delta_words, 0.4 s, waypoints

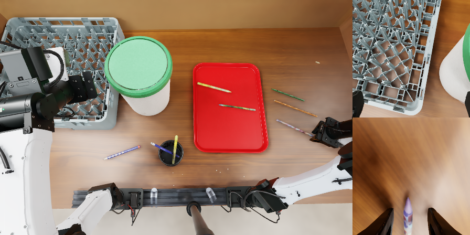R 564 772 168, -9 99 5, -46 0 -89, 33. L -288 488 255, -14 77 63, 98 1 21, 93. Camera 785, 0 95 31, 100 0 0

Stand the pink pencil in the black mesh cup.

R near 1 tipaway 0 close 33 L right 0 tipaway 0 open 1
